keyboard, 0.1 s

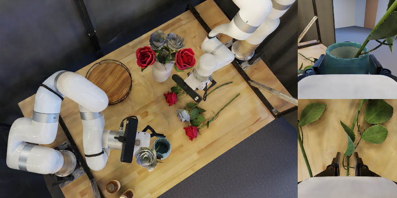R 242 1231 427, 1 100 0, -68 1 73, 27. L 63 1075 99, 99 3 -14, -14 0 -99, 78. Camera 1258, 0 96 28, 100 0 0

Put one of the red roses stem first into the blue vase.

R> a1 f1 z2 L> x11
